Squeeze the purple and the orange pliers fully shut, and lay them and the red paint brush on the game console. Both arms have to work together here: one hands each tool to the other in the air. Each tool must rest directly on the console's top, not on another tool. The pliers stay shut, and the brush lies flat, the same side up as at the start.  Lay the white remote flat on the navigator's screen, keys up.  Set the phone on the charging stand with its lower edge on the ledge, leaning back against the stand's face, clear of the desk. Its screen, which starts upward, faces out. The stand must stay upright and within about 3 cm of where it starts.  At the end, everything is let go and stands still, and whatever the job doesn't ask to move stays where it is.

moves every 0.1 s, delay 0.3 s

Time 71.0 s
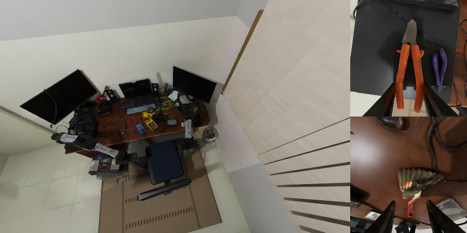C559 R524805445512599498563494578061 L263789357482589542595504532052

R500505501 L496508499
R500505501 L496509499498501499490
R500506501499501500500 L496512498
R500506500 L496512499
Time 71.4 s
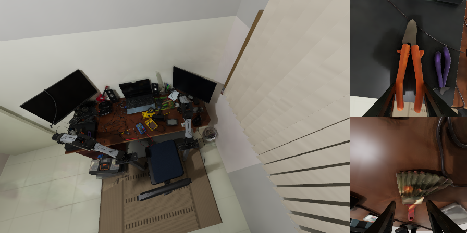C559 R525809444513599495563496578061 L263792357484590541595502532052

R500505501 L496509499
R500502501 L496506499
L496506499
L496506499
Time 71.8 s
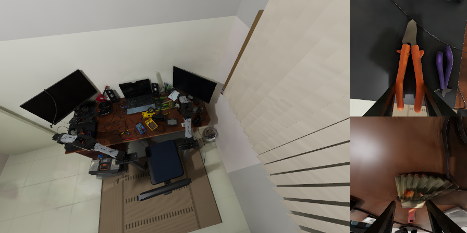C559 R525810444513599493563497578061 L263793357485590541595501532052

L496505499
L497502499
L497499500
hold
